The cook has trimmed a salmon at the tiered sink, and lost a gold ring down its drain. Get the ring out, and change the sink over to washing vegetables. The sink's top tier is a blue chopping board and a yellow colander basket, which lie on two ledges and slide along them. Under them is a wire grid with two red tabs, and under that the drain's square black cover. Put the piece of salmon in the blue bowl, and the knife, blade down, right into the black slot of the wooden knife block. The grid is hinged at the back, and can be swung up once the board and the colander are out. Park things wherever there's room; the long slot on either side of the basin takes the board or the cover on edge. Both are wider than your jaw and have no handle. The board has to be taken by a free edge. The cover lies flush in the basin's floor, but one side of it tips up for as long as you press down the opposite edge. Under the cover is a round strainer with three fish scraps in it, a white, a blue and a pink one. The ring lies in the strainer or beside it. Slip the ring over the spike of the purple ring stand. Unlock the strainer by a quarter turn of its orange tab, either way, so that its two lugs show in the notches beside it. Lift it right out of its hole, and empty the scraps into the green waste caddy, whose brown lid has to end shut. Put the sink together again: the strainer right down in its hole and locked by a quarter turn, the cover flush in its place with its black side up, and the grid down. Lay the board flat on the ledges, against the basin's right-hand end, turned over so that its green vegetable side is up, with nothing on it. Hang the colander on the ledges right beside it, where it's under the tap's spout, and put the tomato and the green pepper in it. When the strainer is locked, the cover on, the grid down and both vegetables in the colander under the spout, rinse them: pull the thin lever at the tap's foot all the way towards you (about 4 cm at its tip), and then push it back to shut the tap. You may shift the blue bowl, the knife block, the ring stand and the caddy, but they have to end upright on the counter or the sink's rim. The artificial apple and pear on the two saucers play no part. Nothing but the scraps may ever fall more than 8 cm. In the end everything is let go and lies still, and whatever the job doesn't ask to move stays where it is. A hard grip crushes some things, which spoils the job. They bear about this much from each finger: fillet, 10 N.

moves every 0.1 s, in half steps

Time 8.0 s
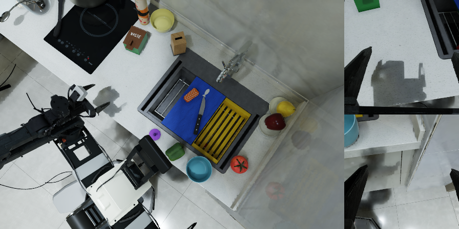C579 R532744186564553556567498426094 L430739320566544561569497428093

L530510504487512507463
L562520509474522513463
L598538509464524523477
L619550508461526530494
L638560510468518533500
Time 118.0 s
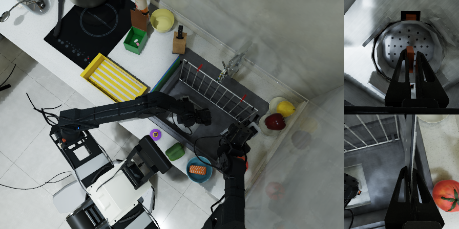C579 R569738278548579538561501421003 L521811310501596528599494514007

hold
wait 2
L501506498500526503494
L501508498499552507494
L500506500499564504494
L500504500499570504494
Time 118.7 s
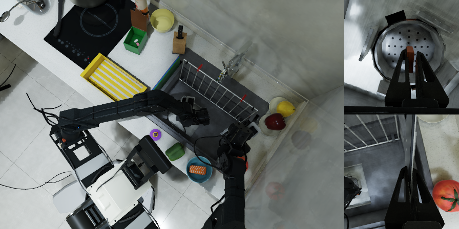C579 R569738278548579538561501421003 L522811310508596528597499474007

L500504500498572503494
L501504498497572500494
L500504497496572499494
L500504497496574499494
L500504497496574499494
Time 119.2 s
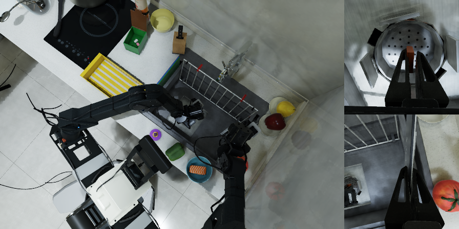C579 R569738278548579538561501421003 L522811310523596517556501417007

L498504499496574499494
L498504499496566499494
L498504499498558499494
L497504500500530500494
L497504500499506502494
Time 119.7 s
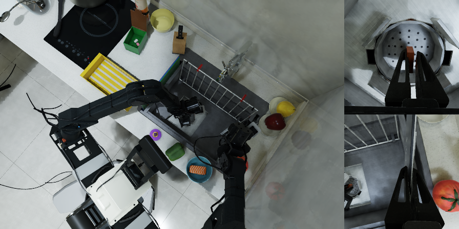C579 R569738278548579538561501421003 L522811309528596504513500401007

L497504500499500502520
L497504500499500502520
L494502501499500502514
L499496502
L500494503
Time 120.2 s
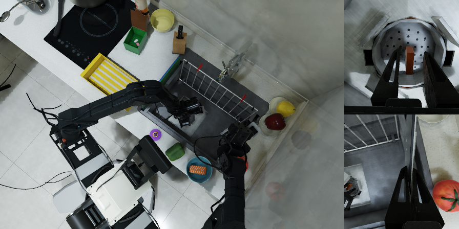C579 R569738278548579538561501421003 L522813309528596503513500401024

L499496502
L500496503
L502496501
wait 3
L488466498
L480430497
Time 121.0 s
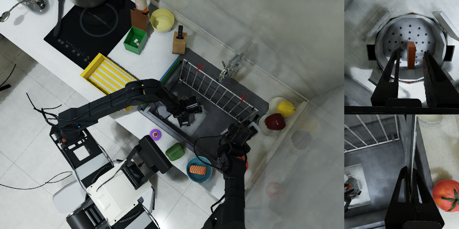C579 R569738278548579538561501421003 L520810309527596503513499401024

L479390517498482493526
L486366530496464486526
L485356554491456483514
L486354568488454480500
L483358586489450481500
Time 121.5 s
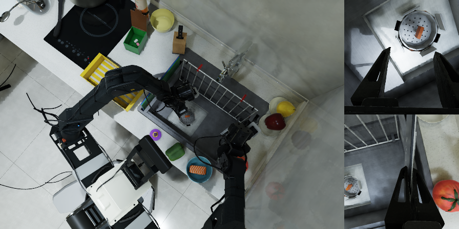C579 R569738278548579538561501421003 L514782319534594504545488411049

L480364592491448483500
L476374598496442486500
L473380604500436490500
L466394611506432492500
L460406614509428495500
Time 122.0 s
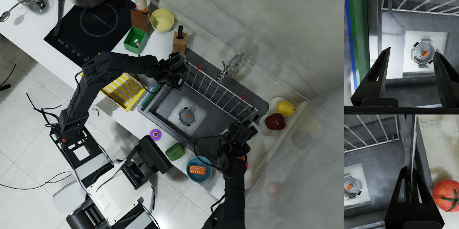C579 R569738278548579538561501421003 L506756343533592521584481450049

L450422611512426497500
L450434608514428498500
L444448606515428497500
L440456608518428497500
L432466607518428497500
